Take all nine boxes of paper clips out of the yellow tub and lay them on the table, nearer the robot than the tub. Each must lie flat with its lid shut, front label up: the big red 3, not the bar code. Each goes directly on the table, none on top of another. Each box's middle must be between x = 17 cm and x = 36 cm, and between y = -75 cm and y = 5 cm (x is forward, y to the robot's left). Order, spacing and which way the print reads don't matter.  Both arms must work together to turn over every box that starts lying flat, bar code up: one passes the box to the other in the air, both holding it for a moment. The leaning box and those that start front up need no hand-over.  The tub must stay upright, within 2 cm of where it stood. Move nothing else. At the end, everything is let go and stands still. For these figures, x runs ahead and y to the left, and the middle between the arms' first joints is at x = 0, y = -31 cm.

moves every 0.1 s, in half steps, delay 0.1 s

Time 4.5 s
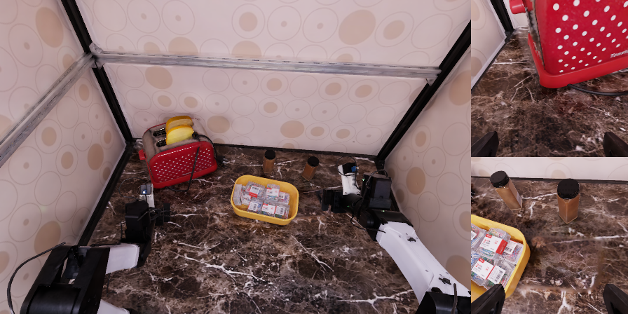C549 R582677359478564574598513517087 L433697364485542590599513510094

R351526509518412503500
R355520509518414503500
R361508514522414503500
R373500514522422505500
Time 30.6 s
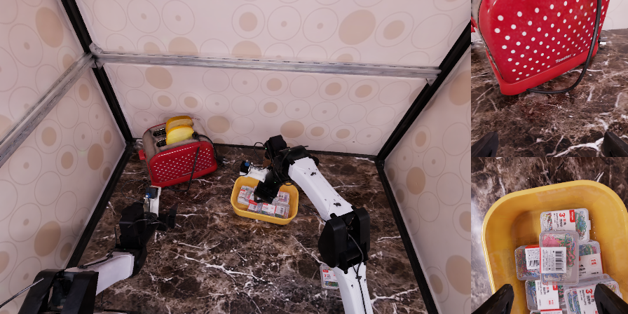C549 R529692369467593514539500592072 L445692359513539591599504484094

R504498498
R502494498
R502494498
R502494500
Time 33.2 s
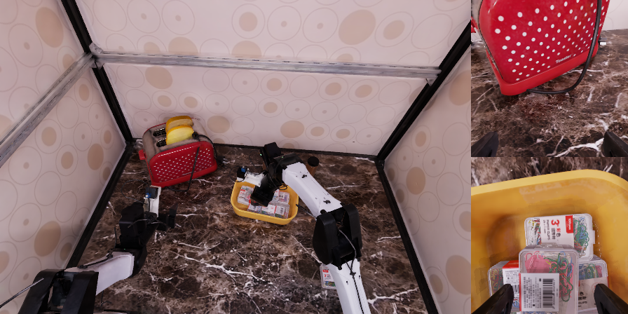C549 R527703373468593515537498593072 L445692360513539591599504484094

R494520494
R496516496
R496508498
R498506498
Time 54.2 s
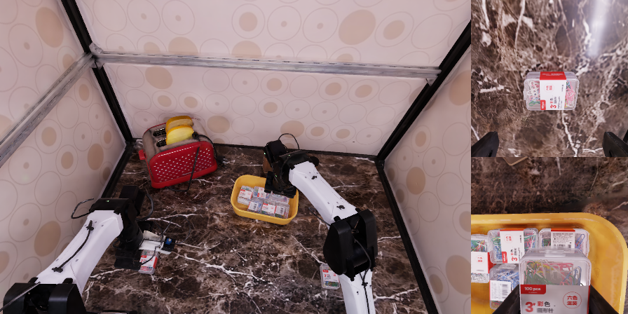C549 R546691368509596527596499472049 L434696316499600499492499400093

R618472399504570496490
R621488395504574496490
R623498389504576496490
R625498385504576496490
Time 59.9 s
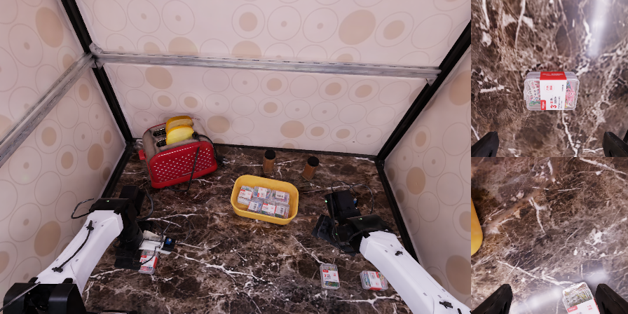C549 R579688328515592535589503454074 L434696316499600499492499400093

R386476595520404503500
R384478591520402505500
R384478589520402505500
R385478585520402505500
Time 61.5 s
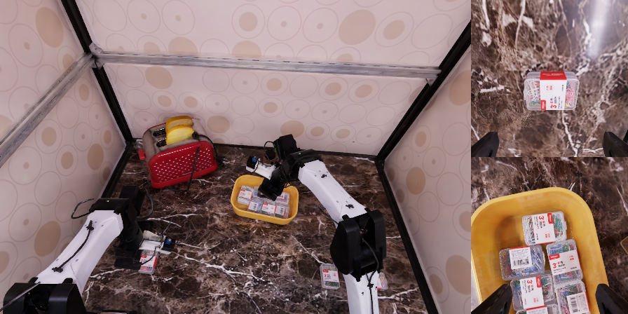C549 R532688374462589527542490590074 L434696316499600499492499400093

R446528505503476510500
R454518501501482510500
R460504504503486512500
R466496506505488512500
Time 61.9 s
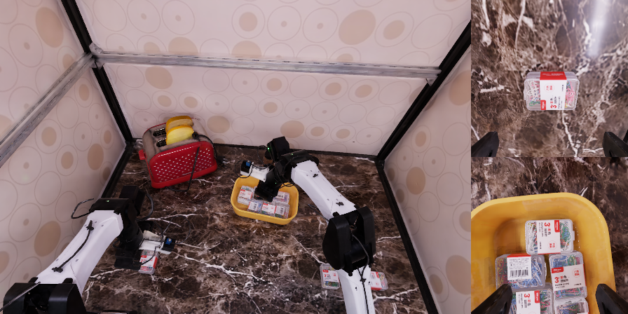C549 R529693374462590524535490593074 L434696316499600499492499400093

R468490506505490514500
R468490506505490514500
R468490506505490514500
R472492504503490512500
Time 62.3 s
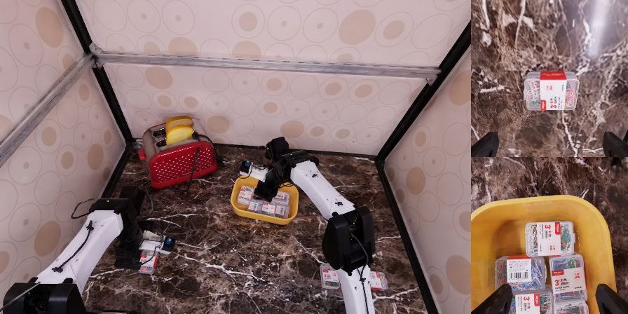C549 R528693375461589524534490594074 L434696316499600499492499400093

R478494503502492508500
R486498501502496506500
R494500500
hold
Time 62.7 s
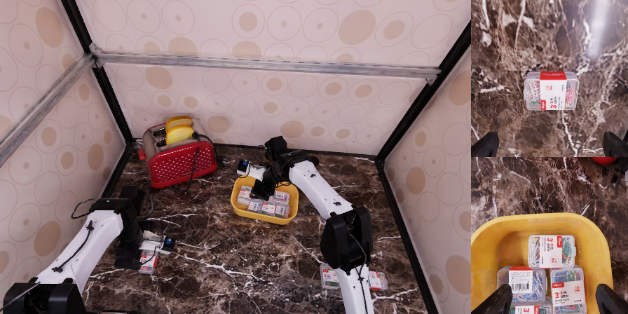C549 R524692376456586524531490595074 L434696316499600499492499400093

R504504496
R504506494
R504504494
R504500496
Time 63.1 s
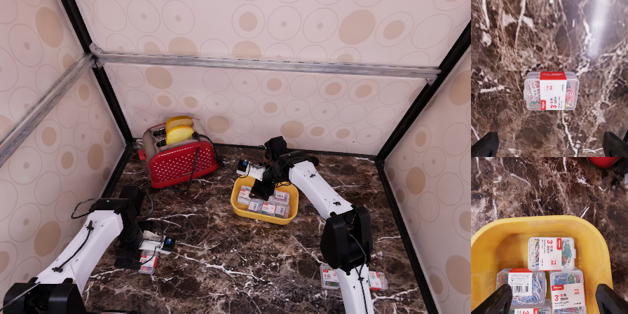C549 R524693376455586524531490595074 L434696316499600499492499400093

R504496498
R502494500
R502494500
R502492500
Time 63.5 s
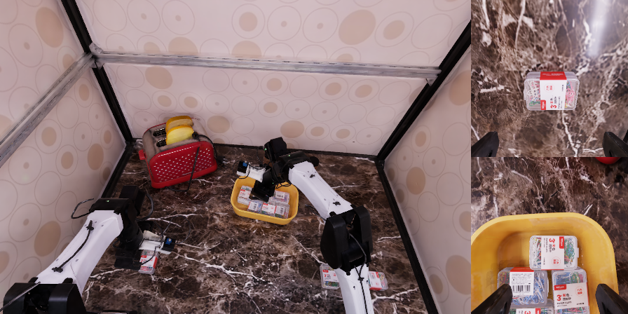C549 R524694375455586523531491595074 L434696316499600499492499400093

R502492500
R502492500
R502494500
R502494500
R502494500
R502494500
R502492502
R502492502
R492512508502500500510
R479530515502500500510
R471548520502500500505
R463566522
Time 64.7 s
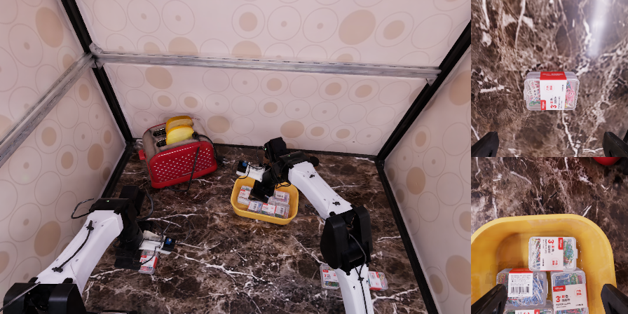C549 R523693376455586524531490595084 L434696316499600499492499400093

R463586524
R466594524
R479576521
R485562521
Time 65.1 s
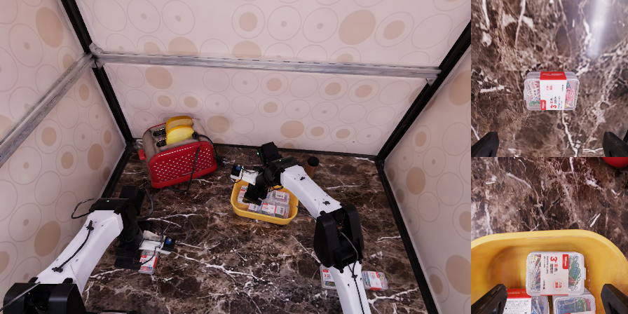C549 R518701377455586523530490595084 L434696316499600499492499400093

R487552519
R489548517
R490556507
R490562499494502498500
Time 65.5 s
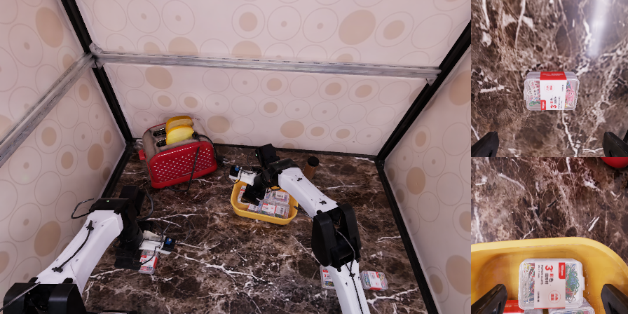C549 R517703379454585526530488594084 L434696316499600499492499400093

R492562496492500498500
R495558490490500495500
R495556488490500497500
R495558484490500497500
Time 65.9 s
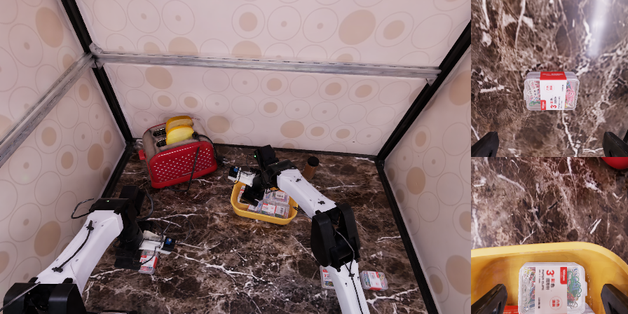C549 R516704379454585526531488594084 L434696316499600499492499400093

R493558482482500499500
R491548483478500503500
R491540489480500503500
R491540489482500503500
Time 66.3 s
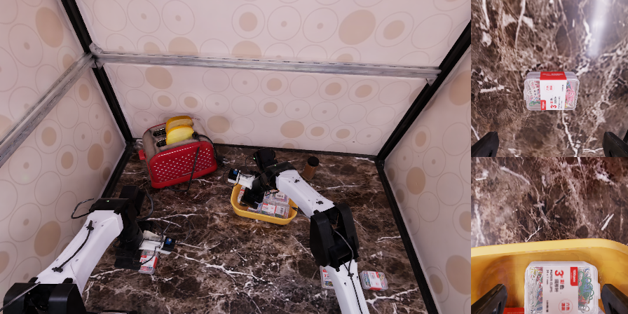C549 R516707377455586522531492595084 L434696316499600499492499400093

R495542488484500503500
R497542490488500501500
R496540494490500501500
R496540494490500501500
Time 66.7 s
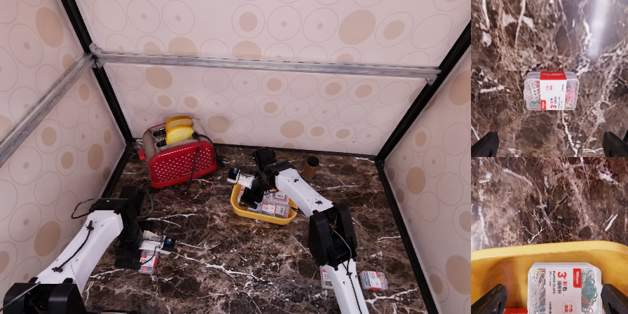C549 R516707376454587520531494595084 L434696316499600499492499400093

R496536494490500501500
R498532494492500502500
R502532492492500500500
R505532490492500498500
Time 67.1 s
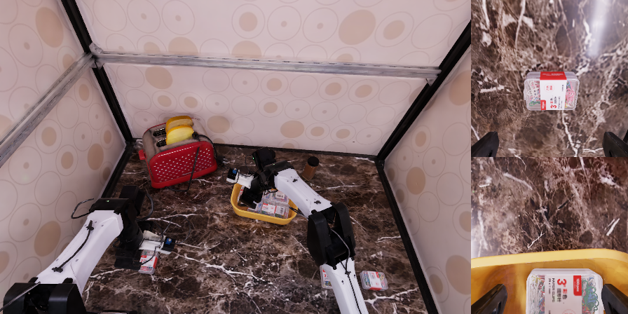C549 R514708377452586520531495595084 L434696316499600499492499400093

R507530488492500496500
R509530489492500496500
R509530489492500496500
R509516485488500493500
R511504481485500491500
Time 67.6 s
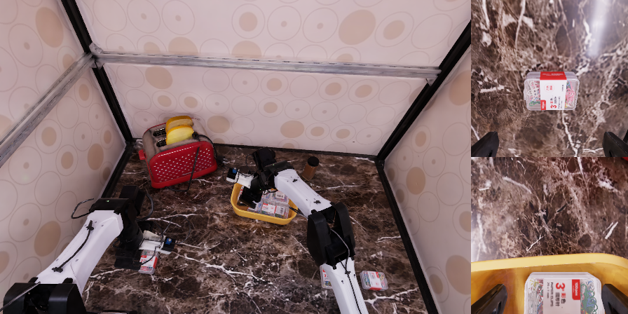C549 R514708378451585520531495595084 L434696316499600499492499400093

R509490487489500491500
R508474494492502494500
R518456497504502492500
R526438500512502493500
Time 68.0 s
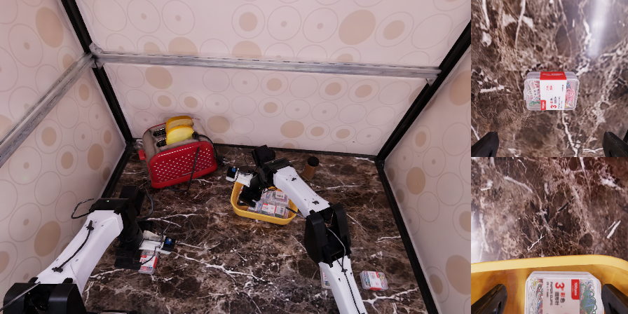C549 R514707377452586516531499595084 L434696316499600499492499400093

R540422496518500493500
R555404491519500491500
R556394493520500493500
R556384507522500497500
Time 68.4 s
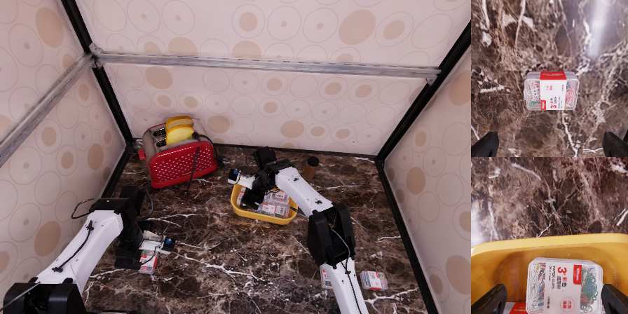C549 R517707374455588514531500595084 L434696316499600499492499400093

R539394514524500499500
R525410516522498499500
R513424511520496499500
R510428509520496499500
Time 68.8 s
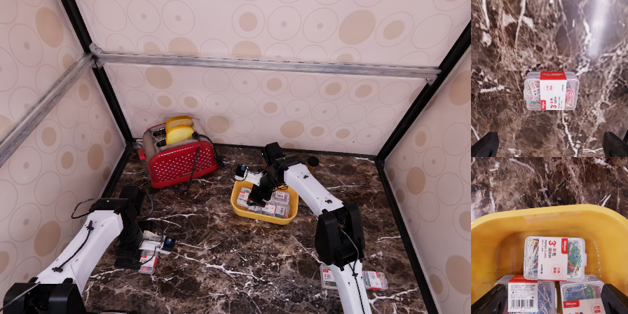C549 R523702374456588516532499595084 L434696316499600499492499400093

R507426510520498499500
R507426512520498499500
R507430512520498501500
R505442510516498501500
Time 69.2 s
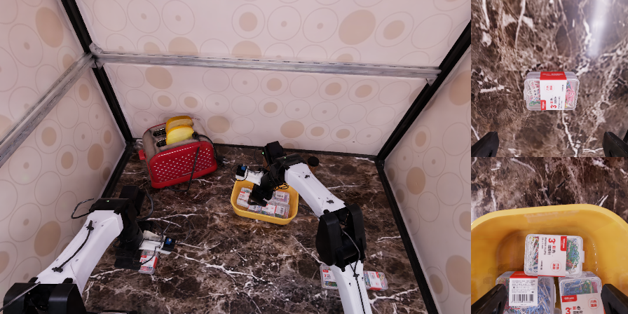C549 R524699374456588518531496595084 L434696316499600499492499400093

R502460506512500501500
R500486504
R500504502
R502512502
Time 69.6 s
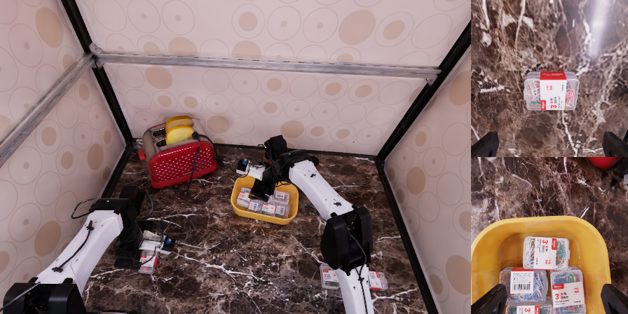C549 R524691375456586524531489595084 L434696316499600499492499400093

R500510500
R498508502
R498508500
R500506500
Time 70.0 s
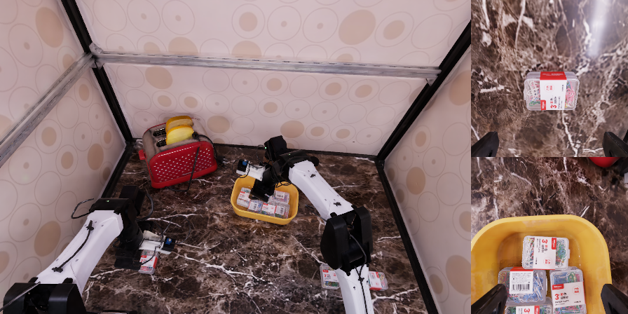C549 R524692375456586524531489595084 L434696316499600499492499400093

R500508500
R500506500
R500504500
R500504500
R500504500
R500504500
R498504500
R500504500
R500504500
R486524497486504497508
R472544492474510494508
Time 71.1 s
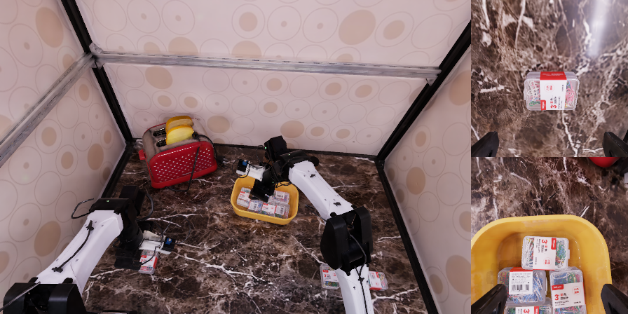C549 R524692376456587524531489595085 L434696316499600499492499400093

R464562500476510497505
R460572494480506495500
R471554486486502495500
R476540499494502498500
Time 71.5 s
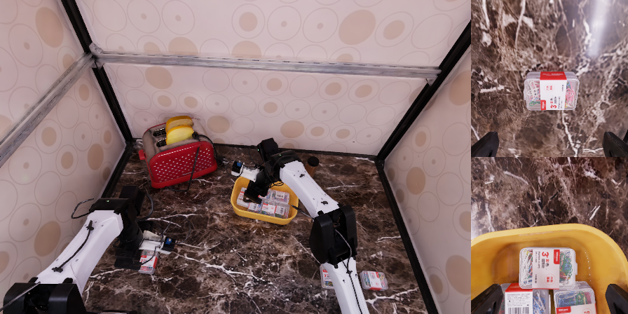C549 R519701377458589518534497594092 L434696316499600499492499400093

R480530505
R481526509
R483530509
R484530505
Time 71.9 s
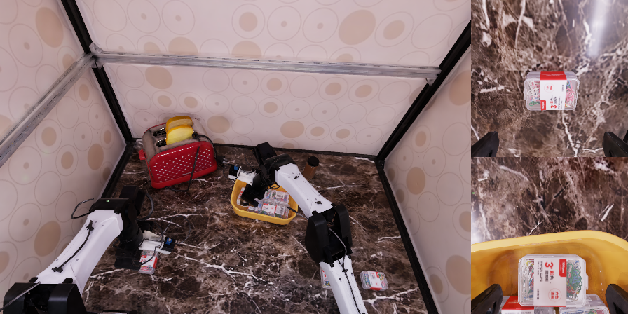C549 R518705377458590516535499594092 L434696316499600499492499400093

R486528503
R490524501
R492530496
R492534494
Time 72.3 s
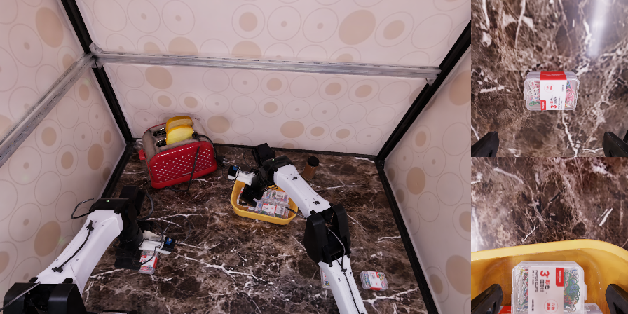C549 R517707378458589518535498594092 L434696316499600499492499400093

R494540492
R492536492
R492528494
R492520496
